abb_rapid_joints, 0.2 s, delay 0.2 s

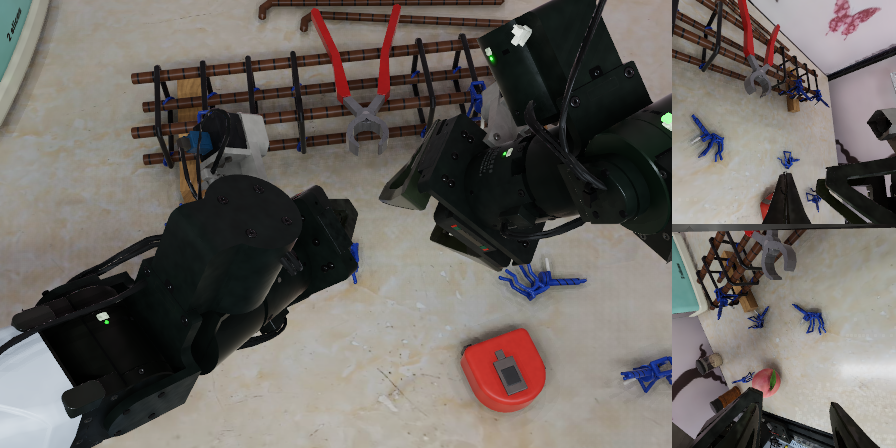R joints 31 85 72 -46 -18 60, 291 -67 188, 26 52 -81, -31 -75 -58, 55. L joints -52 82 49 2 -13 -64, 293 -4 181, 71 -51 -49, 1 -69 72, 0. Camera 4 -2 710, 47 0 -88, -1 -100 -1
T_ROB_R: MoveAbsJ [31.0,85.2,72.4,-46.1,-18.3,59.7], vmax, fine, tool0;
T_ROB_R: g_MoveTo 54.8;
T_ROB_L: MoveAbsJ [-52.2,81.7,49.2,1.6,-13.2,-64.2], vmax, fine, tool0;
T_ROB_L: g_MoveTo 0.0;

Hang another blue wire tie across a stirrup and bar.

T_ROB_R: MoveAbsJ [27.7,78.8,63.7,-35.3,-24.7,37.2], vmax, fine, tool0;
T_ROB_R: g_MoveTo 46.1;
T_ROB_L: MoveAbsJ [-51.6,82.0,49.8,1.6,-13.6,-63.5], vmax, fine, tool0;
